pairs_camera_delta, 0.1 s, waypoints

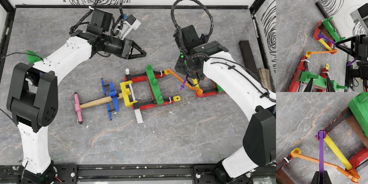R 187 -81 821, 11 4 99, 91 39 -12, 7. L 14 -140 810, 90 17 40, 35 26 -90, 17. Camera 853, 2 -36 -93

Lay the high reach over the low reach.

R: position x=-3 y=+4 z=+8 rotation rx=+10.6 ry=+4.6 rz=-1.0 grip=-7 | L: position x=+0 y=+0 z=+0 rotation rx=+0.3 ry=-0.1 rz=+0.0 grip=-1
